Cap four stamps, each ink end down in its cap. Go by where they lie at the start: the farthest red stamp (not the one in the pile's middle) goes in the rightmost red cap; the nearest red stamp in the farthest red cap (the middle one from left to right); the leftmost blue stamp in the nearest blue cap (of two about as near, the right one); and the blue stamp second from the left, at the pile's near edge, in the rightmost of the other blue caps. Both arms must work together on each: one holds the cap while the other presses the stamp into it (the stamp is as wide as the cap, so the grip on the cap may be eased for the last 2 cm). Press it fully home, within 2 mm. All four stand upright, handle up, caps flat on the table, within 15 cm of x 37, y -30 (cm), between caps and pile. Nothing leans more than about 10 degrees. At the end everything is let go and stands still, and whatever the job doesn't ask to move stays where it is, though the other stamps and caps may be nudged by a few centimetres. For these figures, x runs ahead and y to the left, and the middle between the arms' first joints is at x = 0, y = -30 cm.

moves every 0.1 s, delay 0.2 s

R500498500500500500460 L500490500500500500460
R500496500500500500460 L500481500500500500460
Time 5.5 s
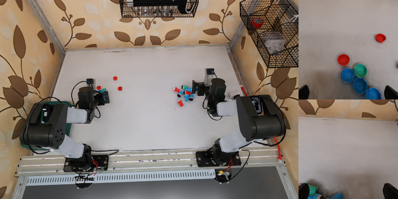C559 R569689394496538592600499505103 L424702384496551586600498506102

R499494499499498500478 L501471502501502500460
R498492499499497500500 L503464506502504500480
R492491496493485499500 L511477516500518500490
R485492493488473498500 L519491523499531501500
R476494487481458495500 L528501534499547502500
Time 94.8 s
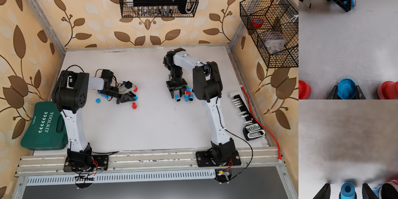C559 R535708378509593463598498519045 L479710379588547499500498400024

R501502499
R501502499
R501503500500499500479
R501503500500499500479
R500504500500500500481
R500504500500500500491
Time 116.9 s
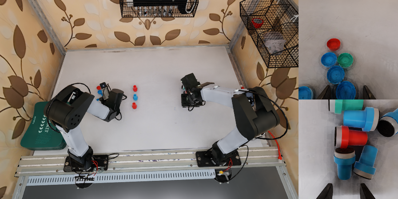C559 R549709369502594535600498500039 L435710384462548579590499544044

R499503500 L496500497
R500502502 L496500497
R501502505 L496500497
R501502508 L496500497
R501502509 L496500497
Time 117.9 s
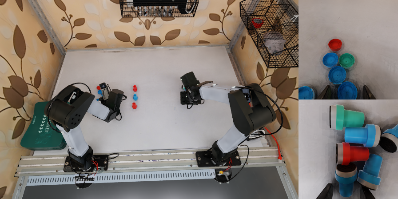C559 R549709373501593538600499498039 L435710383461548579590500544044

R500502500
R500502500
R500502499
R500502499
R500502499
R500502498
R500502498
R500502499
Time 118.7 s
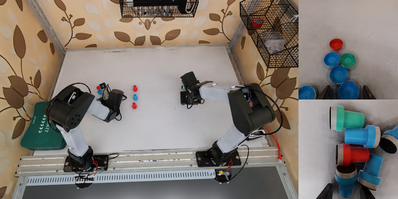C559 R549709374501593538600499499039 L435710383461548579589500545044

R500503499499500500480 L500500500500500500482
R500503499499500500480 L500500500500500500482
R501503498499500500482 L500500500500500500484
R502504497498501499493 L501500500500500500492
R502504497498501499492 L501499501500500500495
R502503496498501499493 L500498501500500500495
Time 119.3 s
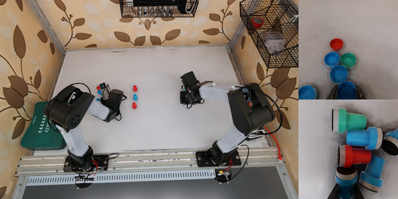C559 R548709374500592538600500499017 L434710383460548578589501545024

R502499496498500499493 L500483501500500500495
R502494496 L501468501500500500505
R502476496 L502458503
R502458497 L504457505501501499500
R501449499 L511475508499512500500
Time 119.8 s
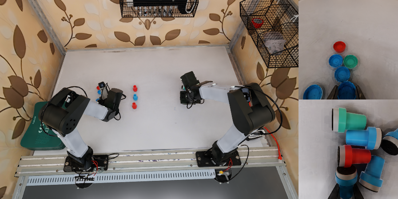C559 R548708373501593536600499499017 L434700383461547579589499545024

R500447500502501501490 L517491510498523501500
R499465496500510500490 L532501518497541501500
R498482493498519499490 L543501525499554500500
R494492494498537499490 L556493533502565497500
R489496497498551500490 L567488535505573496500
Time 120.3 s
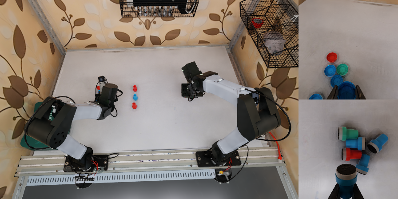C559 R548694375503593538600500493017 L437699385481552583598503520024

R489497499499563500490 L572488533506577496500
R492496499501570500490 L575484531507579494500
R495504496501572498490 L574482525507580493500
R496513492501571497490 L570487516505580494500
R501522488500558497490 L564498506502579494500
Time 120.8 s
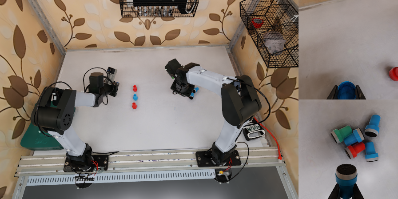C559 R539696380525594524569501427017 L458697405554552566577501436024

R504525486500545496490 L558508497499576494500
R506520486500529496490 L543522486496562494500
R504515491501517497490 L531531476493548494500
R503512493501509498490 L518532467491531493500
R502513494500505498490 L512526470492519493500
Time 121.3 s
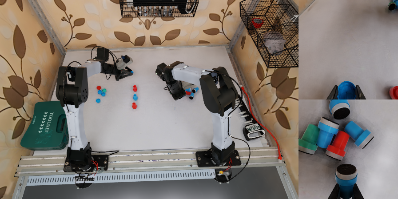C559 R539706379534593511531499405017 L474701415583553517517505402024

R502513494499502497490 L509519476494511492500
R502511494499501497490 L509515488497507492500
R503506493499501497490 L509512492497505492500
R503504493 L508509493496503492500
R502504493 L508503494497503492500
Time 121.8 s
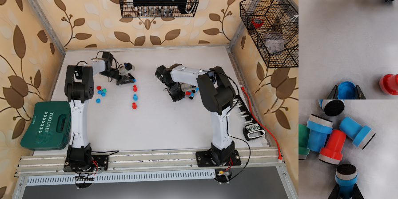C559 R539709379535593511528501404017 L476709409585553502502501400024

R502504493 L508502495497502493500
R502504493 L508502495497502493500
R502504493 L508502495497502493500
R502504493 L508502495496502493500
R502504493 L508502495496502493500
R502504493 L508502495496502493500
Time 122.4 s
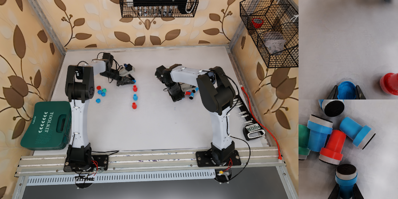C559 R539709379535593512528502404017 L476710409585553502502501400024

R502504493497500499490 L508502495496502493500
R502504493497500499490 L508502495496502493500
R502504493496500500490 L508502495496502493500
R502504493496500500490 L507502496497502494500
R502504493496500500490 L505502497498502496500
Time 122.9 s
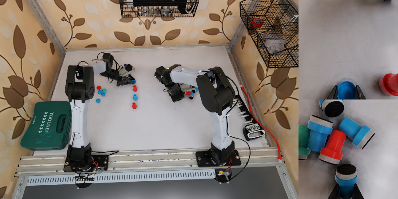C559 R539709379536592513528503404017 L477710408586550501501500400024

R502504493496500500490 L503501499
R502504493496500500490 L502501500
R502504493496500500490
R502504493496500500490
R502504493496500500490
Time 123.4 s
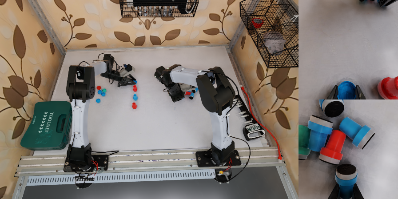C559 R539709379536592513528503404017 L478710408588547499500499400024

R502501493496500500517 L500505500
R502499493496500500517 L500509500
R502495493496500500514 L500508500
R503492491496500500500 L499507500
R503486491496500500500 L499504500
R503479491495500500500 L499502500
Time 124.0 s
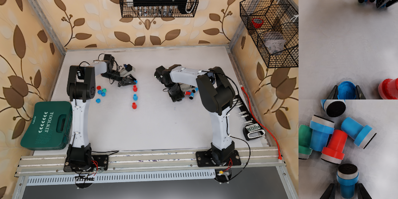C559 R539709379536592514528503404032 L479710408589546499499499400024

R503460494497500500500 L498501500
R500442499 L498500500
R499439502501495502500
R501443500501490504500
R502458496498474506500
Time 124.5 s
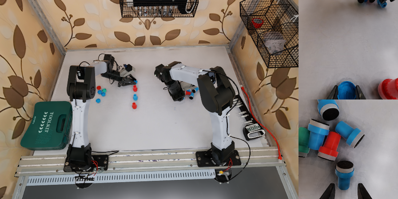C559 R539701378537593509528498404032 L479710408589546499499498400024

R501470497496459509500
R499479499493445512500
R496483505492437514500
R491483510491432515500
R488484510491429514500
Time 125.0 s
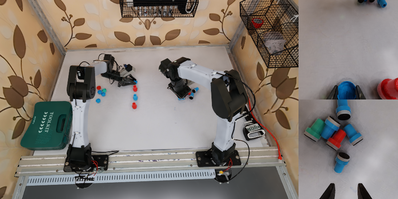C559 R540695374524596511566492425032 L479710408589546498499498400024

R487484508490427512500
R488483506489427511500
R489481506488426508500
R491484504487426505500
R494489499485426500500
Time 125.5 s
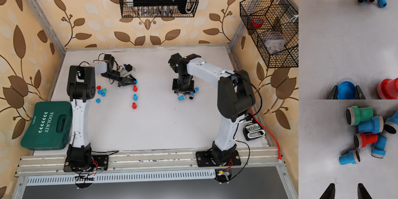C559 R538693375505600504600495497032 L479710408589546498499498400024

R498489496485427497500
R500488496486428494500
R500487496487427492500
R501486496490427489500
R503487498492428487500
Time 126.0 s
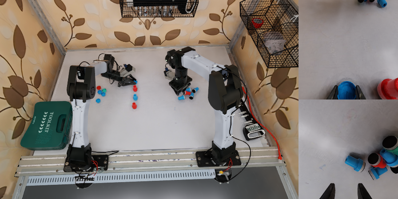C559 R538694374514599491567497574032 L479710408589546498499498400024

R505488500495431486511
R506491503497433485511
R509502505499447488507
R508506510502461493500
R505501515505476499500
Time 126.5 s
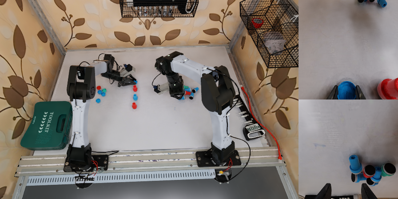C559 R540697371536593500492503600043 L479710408589546498499498400024

R501496517507486502500
R498489516507492504500
R498485513507495504500
R498483510506497504500
R498482507505497503500
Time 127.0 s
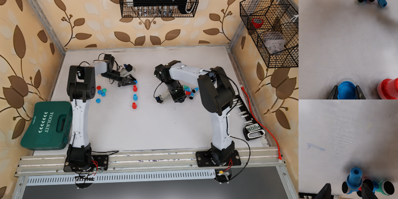C559 R542703373539592507474504596043 L479710408588547498499498400024

R499481507504498503500
R499481506504498503500
R499481506504498503500
R499481506504498503500
R499481506504498503500
R499481506504499503500
R499481506504499503500
R499481506504499503500
R499481506504499503500
R499481506504499503500
R499482506504499503500
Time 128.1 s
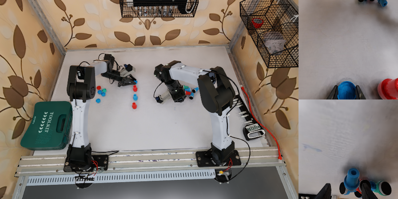C559 R542702373538592508473503596043 L479710408588547499499498400024

R499486505503499502500
R500493502
R501498500
hold
hold
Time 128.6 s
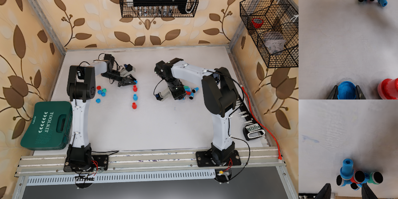C559 R541698375536593512472499596043 L479710408588547499499498400024

R502499500499501500500
R503499501499502500500
R504502502500505500500
R505505504500509500500
R504512503499508500500
R503519502499507500500
R501527499498505499500
R500533498498503499500
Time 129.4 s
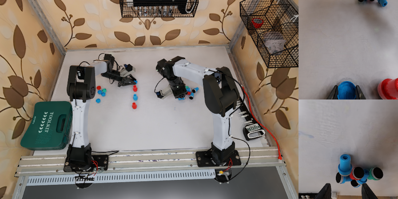C559 R543697376536593511478497597043 L479710408588547499499498400024

R500535498497502499500
R500535499
R499532500
R499529499
R499521499
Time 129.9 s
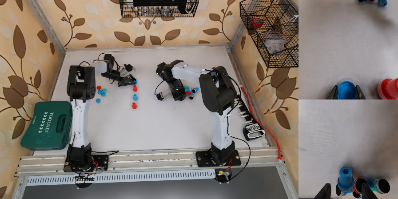C559 R543705376536593510479498598043 L479710408588547499499498400024

R499514499
R500511498
R500511497
R500511497
R500511497
R500511498
R500511497
R500511498
R500510498
R500510498
R500510498
R500510498
R500510498
R500509498
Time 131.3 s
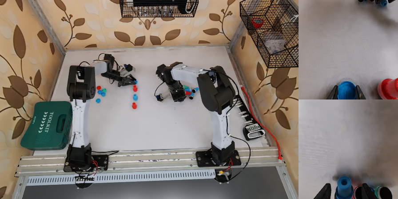C559 R543707376536593510479498598044 L479710408588547499499498400024

R499505498
R499503499
R500503499
R500503499
R500503499
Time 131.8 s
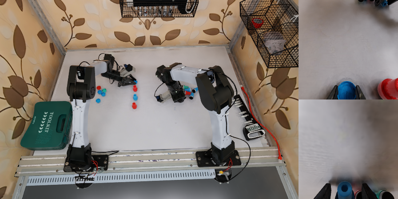C559 R543708376537592509480498598044 L479710408588547499499498400024

R500503499
R500503499
R500503499
R500503499
R500503499
R500502499
R500503499500500500480
R500504499500500500480
R500504498499500500480
R500504498499500500491
R500504498499500501489
R500504498499500501491
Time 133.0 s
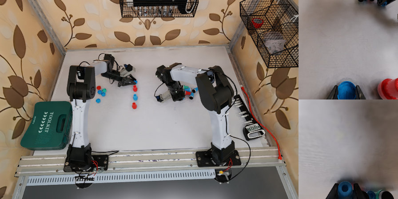C559 R543708377538592510480498598018 L479710408588547499499498400024

R499504498499500501492
R499504498499500501493
R499504498
R499500498
R499497498
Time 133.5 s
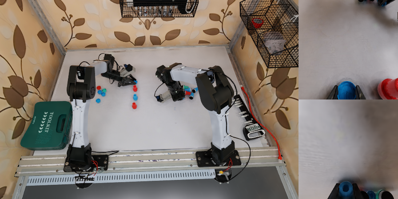C559 R543708377538592510480498598018 L479710408588547499499498400024

R499481498498500508490
R498465497496500514490
R496447498495500522490
R493431500496499525490
R475432509497500534490
R459443513496501541490
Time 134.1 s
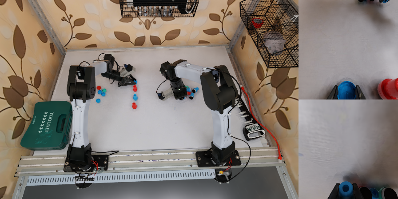C559 R544702377524597503484501599018 L479710408588547499499498400024

R438463519494503554490
R423476524492505565490
R412484531493506573490
R404483539496507579490
R400475544501509580490
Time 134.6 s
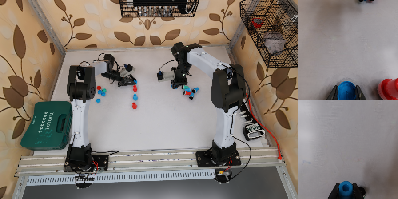C559 R522694387455589495496503600018 L479710408588547499499498400024

R400467547505509580490
R406463549509508567490
R409458550512507556490
R422467542512505543490
R436479531511503532490
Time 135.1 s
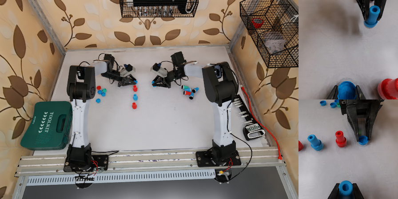C559 R497698398411546503509509599018 L479710408588547499499498400024

R455484520509501523490
R473480514509501515490
R486467514511500511490
R491468512510500508490
R493471510509500506490
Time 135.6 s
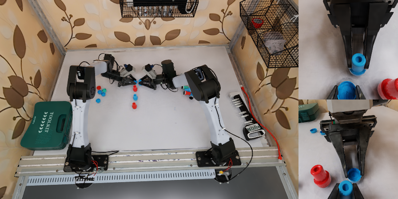C559 R482703403403525507510510599017 L479710408588547499499498400024

R493475508508500505490
R494477508508500504490
R494478507508499504490
R494479507507499504490
R494479507507499504490
